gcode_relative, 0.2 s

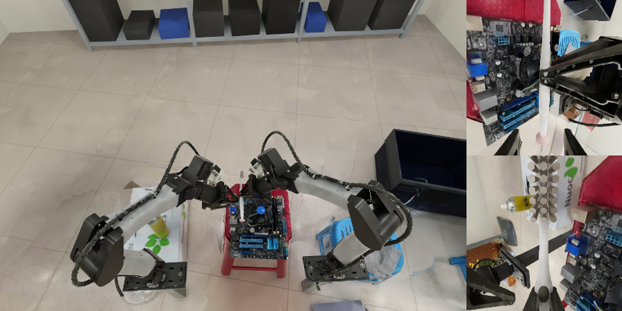R 239 -3 583, 1 72 -69, -1 -69 -73, 11. L 199 39 609, -1 -72 -69, 1 -69 72, 39. Camera -162 30 1423, 56 0 -83, -4 -100 -2

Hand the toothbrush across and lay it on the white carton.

T1 G91 G1 X0.2 Y0.0 Z0.5 A0.0 B0.0 C0.0 S4.4
T2 G91 G1 X4.5 Y-9.0 Z-6.7 A-0.1 B-0.9 C-0.4 S38.5
